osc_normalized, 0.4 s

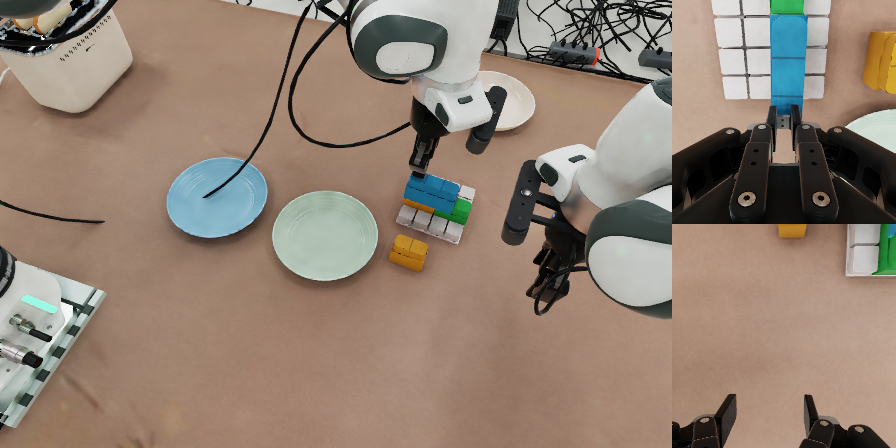R 275 -276 125, 0 0 -100, 99 -12 0, 58. L 439 -60 117, 0 0 -100, -99 11 0, 15. Camera -98 -70 719, 52 17 -84, 31 -95 0

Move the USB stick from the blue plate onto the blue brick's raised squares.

[0.000, 0.000, 0.000, 0.000, 0.000, 0.000, -0.31, -0.002, 0.002, -0.003, 0.000, 0.000, 0.000, 1.00]
